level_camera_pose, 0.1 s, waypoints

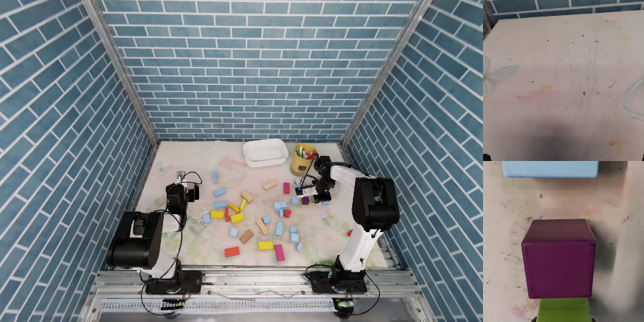R 364 853 470, 0 100 2, -1 -2 100, 29. L -260 787 502, -13 40 91, 99 11 10, 94. Camera 884, 1 77 64, 100 -1 0
R591713367500600502499498600029 L435697375487540591599511510094

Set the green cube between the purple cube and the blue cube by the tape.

R591715366500600500500500600048
